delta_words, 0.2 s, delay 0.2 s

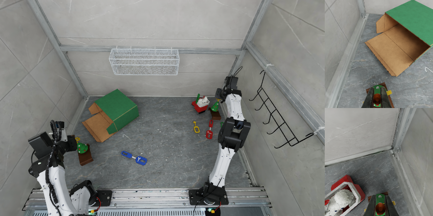R 421 683 710, 16 69 70, 96 4 -27, 11. L -446 657 355, -13 58 81, 99 1 15, 11. Camera 876, 2 76 65, 100 -2 0

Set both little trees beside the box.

R left 19 up 56 near 55 tipaway 9 ccw 3 tipright 3 close 11 L right 1 up 5 away 1 tipaway 1 close 11
